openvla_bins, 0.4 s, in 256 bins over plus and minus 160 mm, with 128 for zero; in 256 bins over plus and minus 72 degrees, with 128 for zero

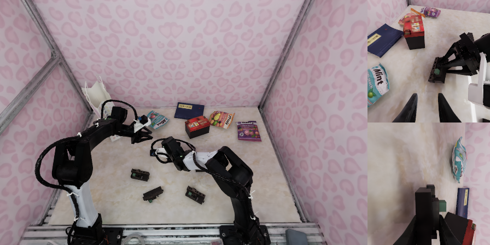R -72 136 971, -27 -13 95, 3 -99 -13, 30. L -176 66 930, 83 21 52, 22 73 -65, 33. Camera 880, -1 -65 -76

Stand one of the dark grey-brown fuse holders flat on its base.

128 134 133 128 128 128 0 128 128 128 128 128 128 87
